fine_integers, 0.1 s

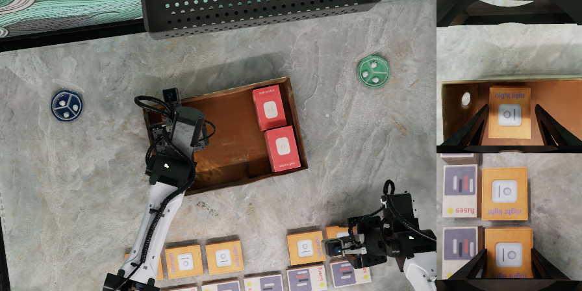R 205 -231 24, -2 47 -88, 100 0 -2, 63. L 519 109 45, 47 1 -88, 5 -100 1, 75. Camera 406 35 1273, 4 -1 -100, -14 -99 0
20495,-23115,2375,-19428,-19395,-4613,6304,51889,10946,4515,30431,745,7671,7522

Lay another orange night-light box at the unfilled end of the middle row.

20045,-23176,1895,-19431,-19281,-4311,7644,51595,11060,3198,30575,591,7275,7466
